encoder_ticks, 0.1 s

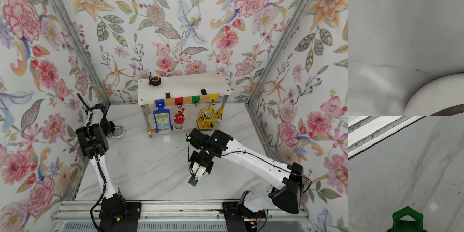R joints 51 84 78 -75 -17 -99, 133 -56 180, -15 29 -95, 49 85 18, 22. L joints 20 139 118 -69 1 -20, 438 469 20, 1 0 -100, 64 -76 1, 36. Camera -110 31 878, 64 1 -77, 0 -100 -1
2630,3005,2934,1192,1855,921,22,2279,3629,3387,1266,2056,1821,36

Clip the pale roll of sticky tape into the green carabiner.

2630,3005,2934,1192,1855,921,0,2279,3629,3387,1266,2056,1821,0
